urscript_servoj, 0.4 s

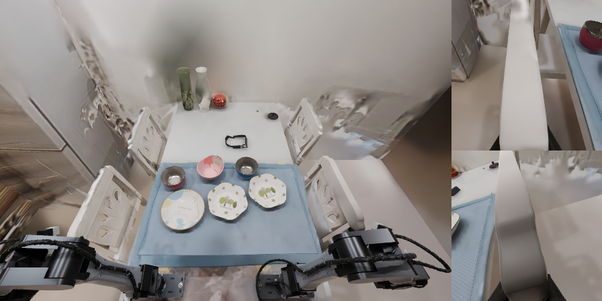R joints -89 102 50 -28 -70 -64, 166 -521 105, 94 -3 -34, -13 -96 -25, 32. L joints 96 110 70 -72 61 102, 120 522 129, 89 -9 -45, 0 -98 18, 28. Camera -118 -12 870, 68 0 -73, 0 -100 1
servoj([-1.5465, 1.7750, 0.8699, -0.4890, -1.2192, -1.1146]) # right
rq_move(168) # right
servoj([1.6675, 1.9133, 1.2188, -1.2502, 1.0707, 1.7829]) # left
rq_move(177) # left

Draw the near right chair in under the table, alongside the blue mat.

servoj([-1.5431, 1.7832, 0.8756, -0.4703, -1.2224, -1.1062]) # right
rq_move(255) # right
servoj([1.6505, 1.8491, 1.0935, -1.3616, 1.0120, 1.9237]) # left
rq_move(255) # left
